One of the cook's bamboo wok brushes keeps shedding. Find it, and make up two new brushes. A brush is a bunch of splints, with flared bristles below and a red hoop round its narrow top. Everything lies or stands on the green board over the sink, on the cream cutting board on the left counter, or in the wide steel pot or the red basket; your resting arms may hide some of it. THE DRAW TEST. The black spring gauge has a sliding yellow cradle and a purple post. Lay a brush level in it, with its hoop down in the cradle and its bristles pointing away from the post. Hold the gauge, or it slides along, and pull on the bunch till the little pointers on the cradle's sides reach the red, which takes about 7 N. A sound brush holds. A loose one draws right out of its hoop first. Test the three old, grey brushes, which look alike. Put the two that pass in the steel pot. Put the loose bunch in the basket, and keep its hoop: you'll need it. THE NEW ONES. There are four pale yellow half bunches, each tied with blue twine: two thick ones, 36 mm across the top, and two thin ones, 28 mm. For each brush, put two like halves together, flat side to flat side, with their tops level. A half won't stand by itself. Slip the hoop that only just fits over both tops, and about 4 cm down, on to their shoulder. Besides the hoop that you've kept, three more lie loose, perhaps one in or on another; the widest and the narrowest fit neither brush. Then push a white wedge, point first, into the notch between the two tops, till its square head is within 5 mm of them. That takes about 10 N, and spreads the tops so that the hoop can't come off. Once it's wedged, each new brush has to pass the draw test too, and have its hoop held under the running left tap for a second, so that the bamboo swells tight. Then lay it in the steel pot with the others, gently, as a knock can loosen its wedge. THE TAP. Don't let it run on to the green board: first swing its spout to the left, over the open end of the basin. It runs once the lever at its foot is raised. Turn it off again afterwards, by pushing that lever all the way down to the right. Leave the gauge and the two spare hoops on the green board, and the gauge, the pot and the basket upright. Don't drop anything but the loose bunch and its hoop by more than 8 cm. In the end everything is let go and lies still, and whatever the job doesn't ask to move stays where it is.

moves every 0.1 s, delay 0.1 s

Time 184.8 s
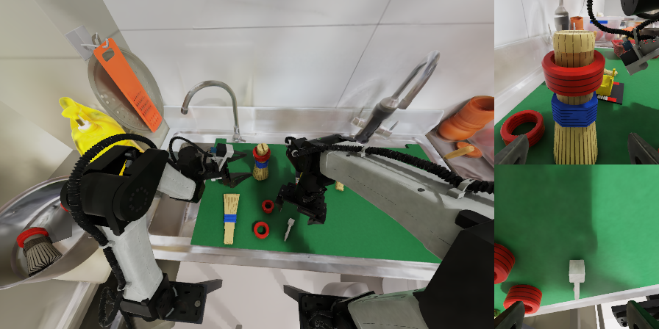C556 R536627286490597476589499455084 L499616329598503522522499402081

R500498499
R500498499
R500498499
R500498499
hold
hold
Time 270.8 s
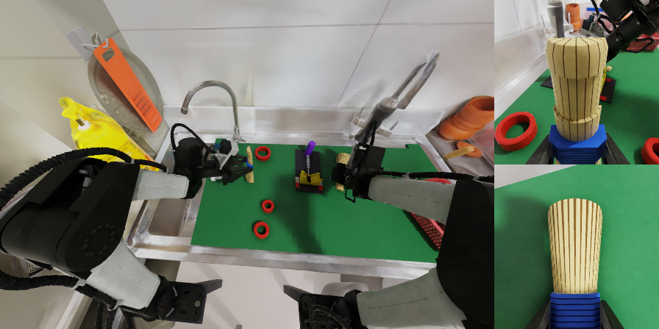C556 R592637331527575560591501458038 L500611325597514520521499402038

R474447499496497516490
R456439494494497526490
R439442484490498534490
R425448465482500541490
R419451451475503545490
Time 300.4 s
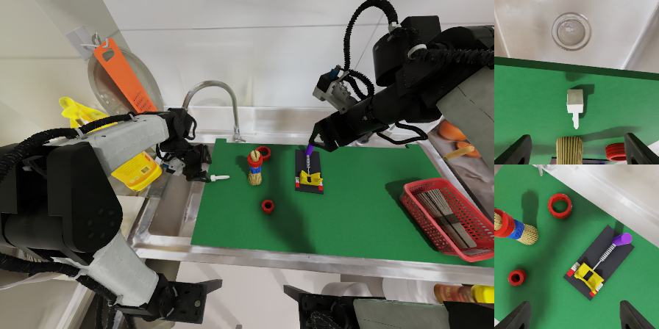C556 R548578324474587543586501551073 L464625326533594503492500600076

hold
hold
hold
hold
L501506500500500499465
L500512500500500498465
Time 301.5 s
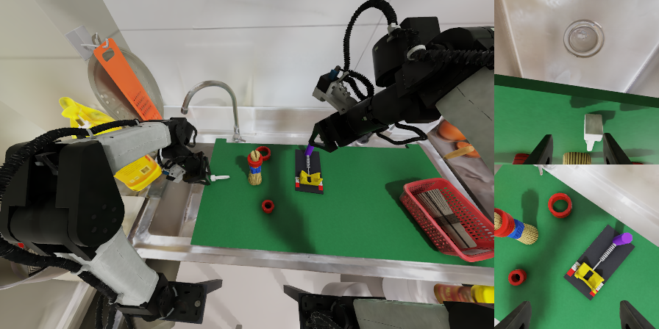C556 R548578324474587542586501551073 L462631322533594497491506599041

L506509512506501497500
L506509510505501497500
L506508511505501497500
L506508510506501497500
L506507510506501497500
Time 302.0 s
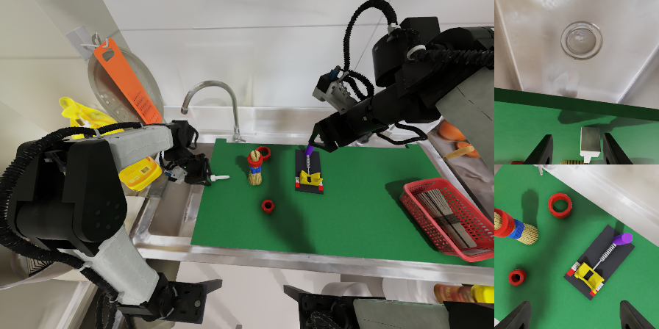C556 R548578324474587542586501551073 L462634323533594498491505599041

L506504510505501497500
L506501511505501497500
L506499511505501497500
L506499511506501497500
L506499511506501497500
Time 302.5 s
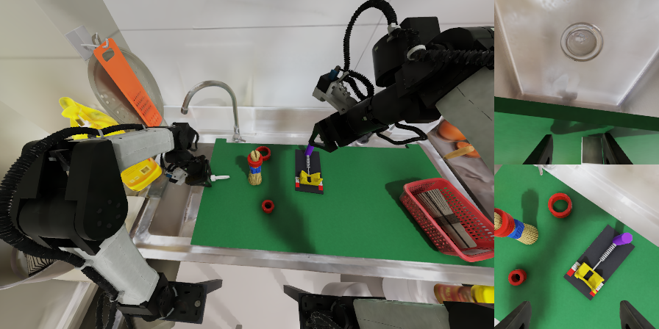C556 R548578324474587542586501551073 L462636323533594498491505599041

L506499509505501498500
L504499505503501499500
L503500502
hold
hold
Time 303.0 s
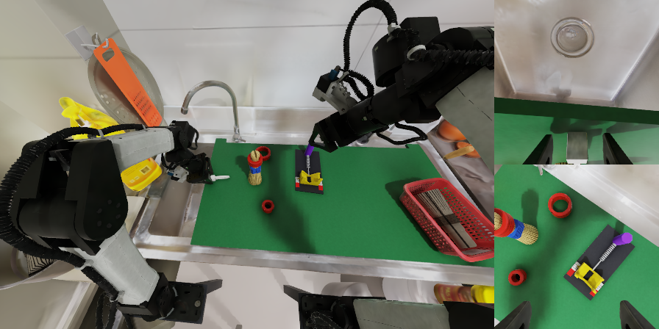C556 R548578324474587542586501551073 L463636326535594503491500600041

hold
hold
L500500499499500500460
L500500499499500500460
L500500499499500500483
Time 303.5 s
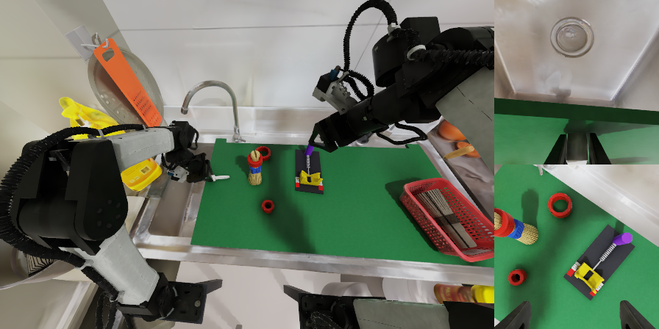C556 R548578324474587542586501551073 L463636326535594503491500600017

L500500499500500500487
L500500499500500500487
L500500499499500500487
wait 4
L499486493497500501490
L497472486493500502490
L502451484500506508490
L507432487510512514490
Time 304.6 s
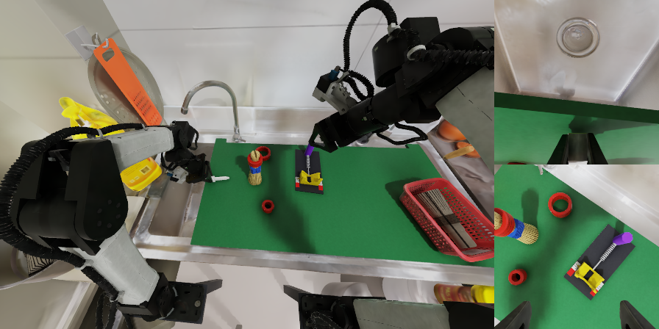C556 R548578324474587542586501551073 L463634324535594499491505599015

L512418483524519522490
L513410481533524527490
L509413478537524530490
L504425476535523532490
L503437481535520534490
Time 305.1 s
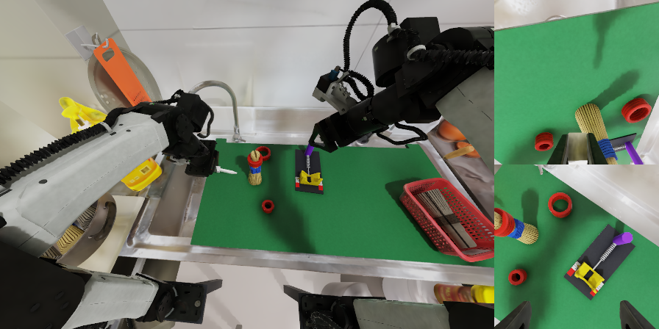C556 R548578324474587542586501551073 L474605317517596523521474594015

L504441489536519535490
L513441502539517534490
L521437513542516532490
L525435523543515530490
L529429533545515526490
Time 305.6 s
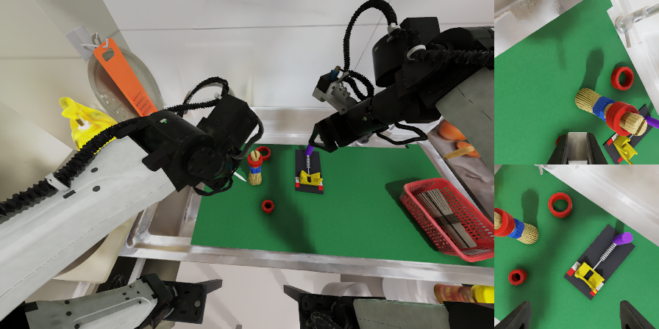C556 R548578324474587542586501551073 L485591309497586551559460570015

L528429540544513524490
L527433541542512525490
L524437540538510526490
L522437538536509527490
L518444532533506527490
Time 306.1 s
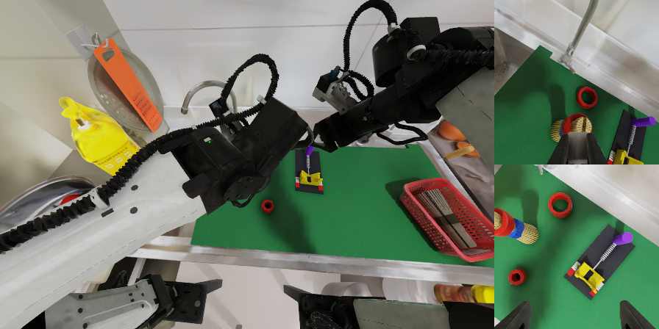C556 R548578324474587542586501551073 L499577319491556583590468531015

L516451526530504526490
L508478515520502520490
L500503506511500515490
L496504503508498507490
L497493503508497502490
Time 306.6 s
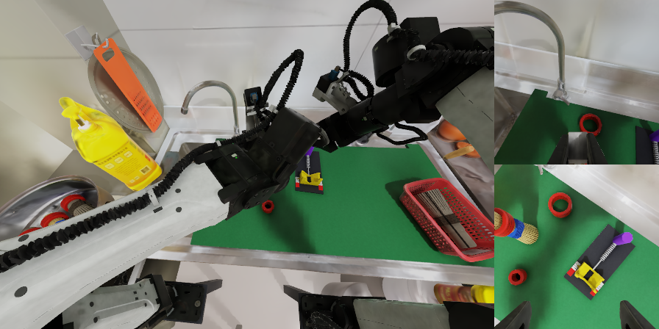C556 R548578324474587542586501551073 L504574325489537592598492515015

L498481504509496497490
L498478504510495495490
L498479503509495495490
L498479503509495495490
L498481503508496496490
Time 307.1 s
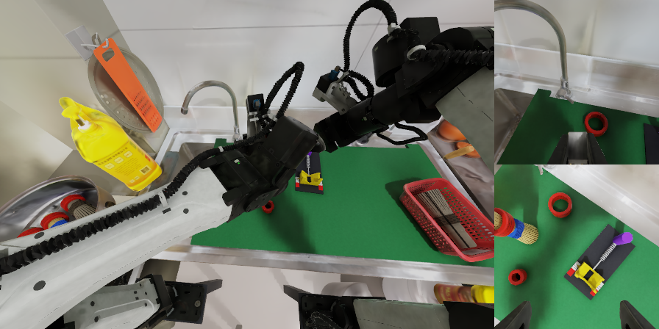C556 R548578324474587542586501551073 L503577325487536592599497515015

L499484502507497496490
L499487501505498497490
L500492500503499497490
L500495500
L500497499
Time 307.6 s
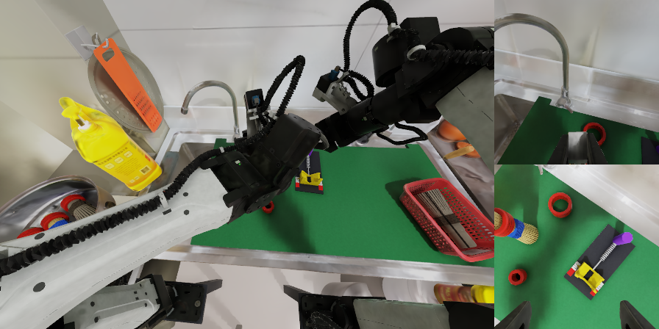C556 R548578324474587542586501551073 L503573326485530594598493518015

L500498499
L500498499
L500498499
L500498499
L500498499
L500498499
hold
L499498500
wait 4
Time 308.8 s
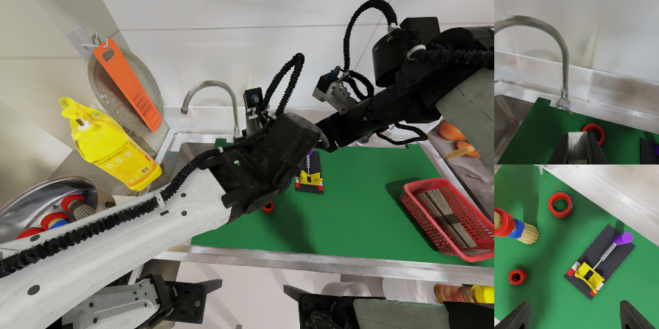C556 R548578324474587542586501551073 L503572326485530594598492518015

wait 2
L501505500498501501490
L502510500498501502490
L503513499497501503490
L503515499497501504490
L503517499497501505490
L504520499496501505490
L504523499496501506490
L504526499495501507490
L504526499495501507490
L504526499495501507490
L503526499495501507490
L503525499495501507490
L502524500496501506490
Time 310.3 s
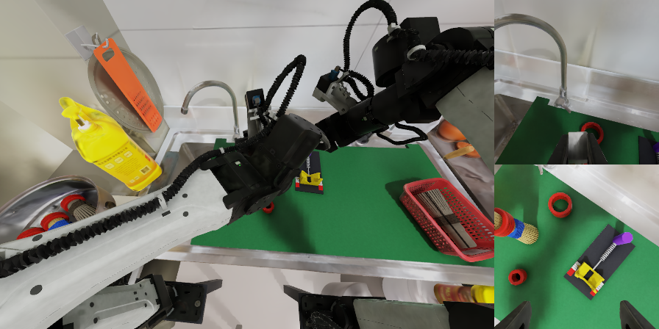C556 R548578324474587542586501551073 L504574325486531594598493517015

L501517500497501504490
L500507500
hold
L500498500
L500497500
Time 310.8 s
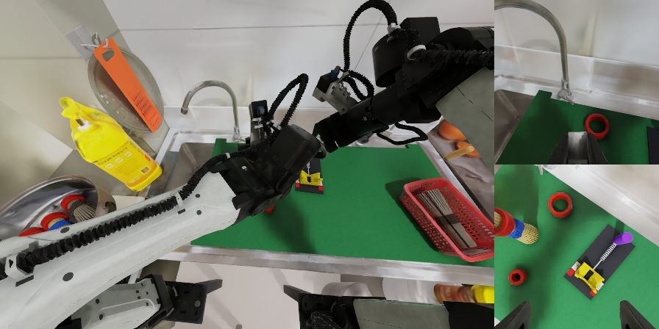C556 R548578324474587542586501551073 L504580325485534593599498516015

L500497500
L500498500
L500498500
L500498500
L500498500
L500498500
L500498500
L500498500
L500498500
L500498500
L500498500
L500498500
L500498500
L500498500
hold
L501501501500500500490
L501504501499500501490
L501507501
L502509501498500502490
L502512501
L502515501
L502516501
L502518501
L502519502
L503517502
L503517502
L503517502
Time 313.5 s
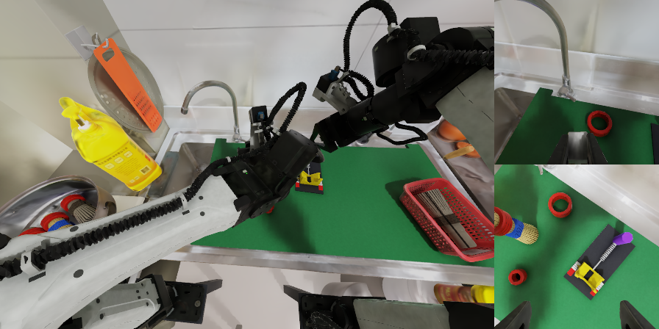C556 R548578324474587542586502551073 L504583325485534593599500516015

L503517502
L503518502
L503518502
L502517502
L502515502
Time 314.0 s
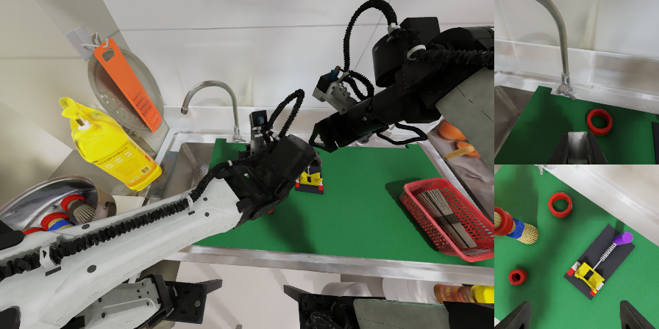C556 R548578324474587542586502551073 L504585325485534593599499516015

L502512502
L502510502
L502511502
L502511502
L502510501
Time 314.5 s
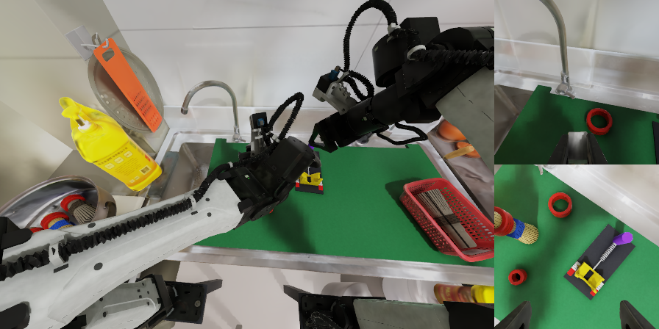C556 R548578324474587542586502551073 L504587325485534593599499516015

L501506500
L500505500
L499505500
L499505500
L499505499
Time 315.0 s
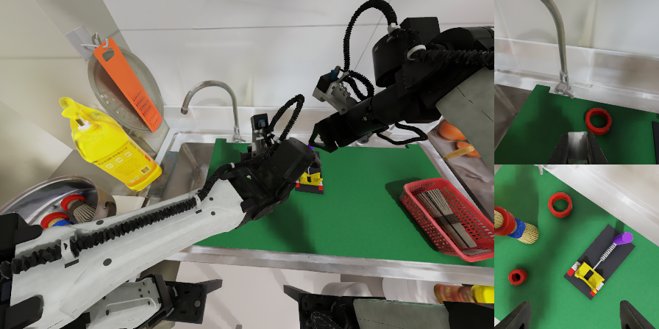C556 R548578324474587542586502551073 L505587325485534593599499516015

L499505499
L499505499
L499504499
L499503499
L499502499
L499502499
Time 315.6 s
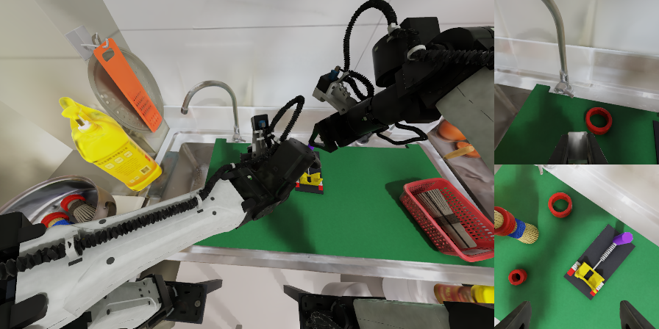C556 R548578324474587542586502551073 L505588326485534593599499516015

L499502499
L499502499
L499502499
L499502499
L499502499
L499502499
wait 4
L500504500501500500490
L500509500502499500490
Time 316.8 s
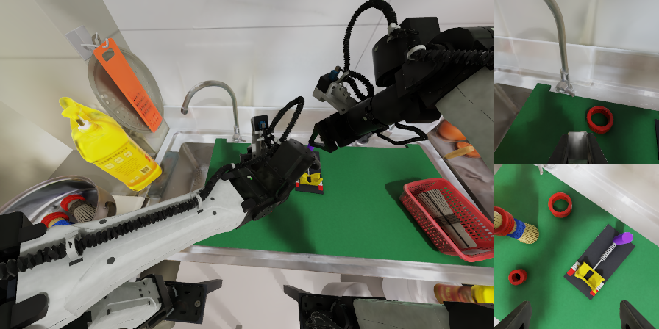C556 R548578324474587542586502551073 L505589325485535593599500516015

L500512500
L502510502503499498490
L502514500501501500490
L501519499499501503490
L500525497495502506490
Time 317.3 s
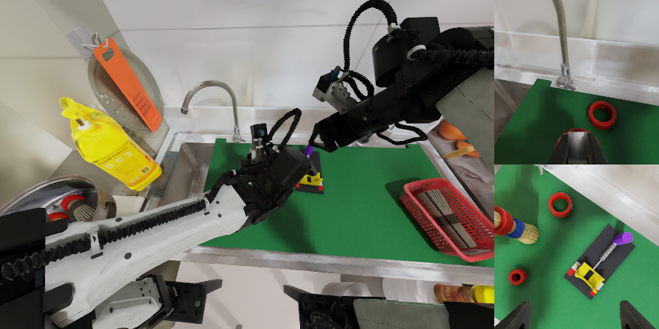C556 R548578324474587542586502551073 L504594325484535592599501517015

L499533496491504509490
L499539494489505511490
L497545492487505512490
L497544492487505512490
L497544493487505512490
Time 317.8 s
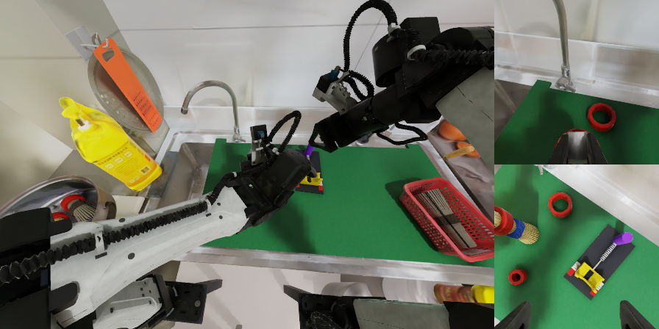C556 R548578324474587542586502551073 L504594325483533593598499518015

L497544492486505512490
L497544493486505512490
L498533495490504509490
L500522498494503506490
L501510500497502503490
L501498503501500500490
L501499503
L501500502
L502501502
L502501502
L501501502
L501501502
L502501502
L501501502
R500500500500500500487 L501499502499501501540
R500500500500500500487 L501498502499501501540
R500500500500500500492 L501494502500501501540
L501484503502500498522
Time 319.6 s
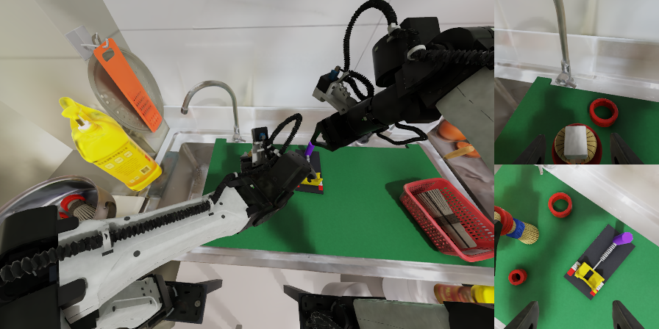C556 R548578324474587542586502551061 L504596324484535592599503517055

L501477504504500497515
L502472504504499496505
R501501500501499501500 L503457501506499495500
R503502501501498502500 L503443498507498494500
R508506501503496504500 L505428495508498492500
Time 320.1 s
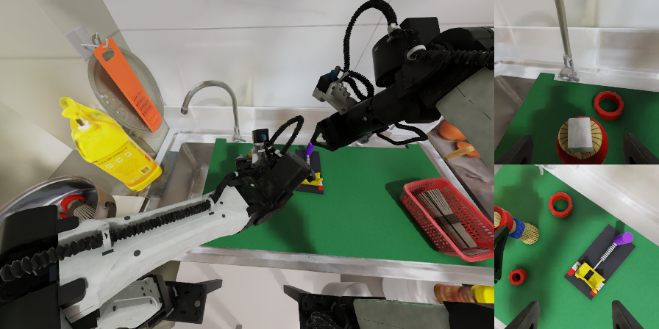C556 R548579324473587542586502551060 L504597323483538591598508516073

R511507502504493504500 L504418491508498491500
R516511504507490505500 L500419488510505485500
R517511507510488505500 L495426487512510479500
R518514510512487506500 L491442481513521477500
R518514514514486506500 L494455477515530477500
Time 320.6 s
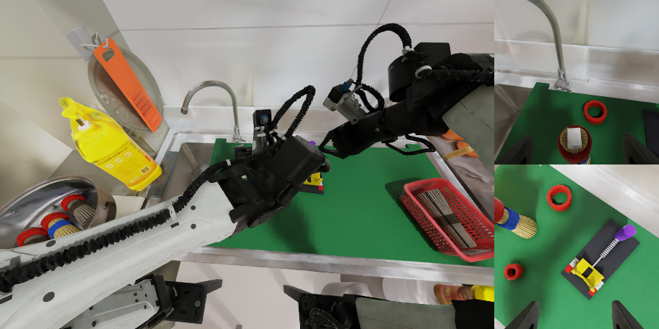C556 R555585323465585540584509554060 L505581319492538592600499509073

R516515518516485508500 L500466479518537479500
R514518522517485509500 L504465484522540480500
R512525526516485511500 L506467491525540482500
R511531530515485512500 L508467493527540485500
R509533531515486512500 L506467495528538487500
